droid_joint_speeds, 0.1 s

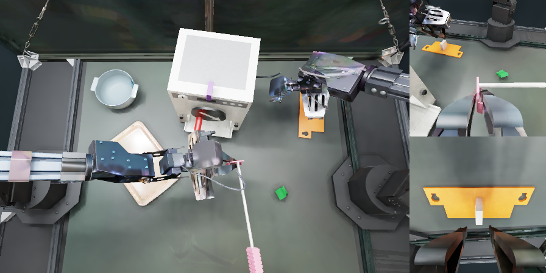R joints -44 4 27 -20 78 -28, 236 -311 67, -4 -42 -91, 99 -11 0, 29. L joints 5 9 30 -14 -8 11, 56 -60 137, 9 -85 -52, -99 -14 5, 2. Camera -5 0 703, 22 2 -98, 1 -100 -1

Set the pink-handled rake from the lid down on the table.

[0.00, 0.00, 0.00, 0.00, 0.00, 0.00, 0.46, -0.04, 0.95, -0.53, 0.07, -0.89, -0.08, 1.00]
